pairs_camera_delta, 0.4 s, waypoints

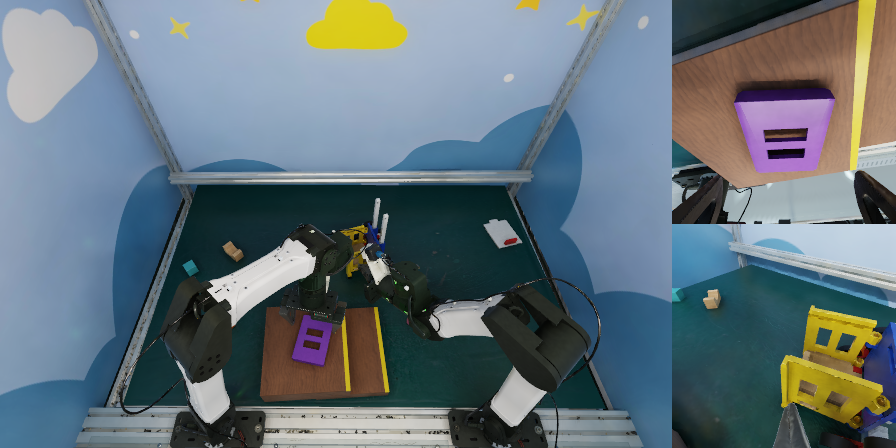R 66 116 905, -59 -35 73, 77 -50 39, 0. L -51 230 792, -2 80 60, 98 14 -16, 92. Camera 892, -1 -63 -78

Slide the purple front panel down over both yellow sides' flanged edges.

R: position x=+0 y=+0 z=+0 rotation rx=+0.1 ry=+0.0 rz=-0.1 | L: position x=-2 y=+40 z=+26 rotation rx=-1.0 ry=-1.0 rz=+0.3 grip=+1
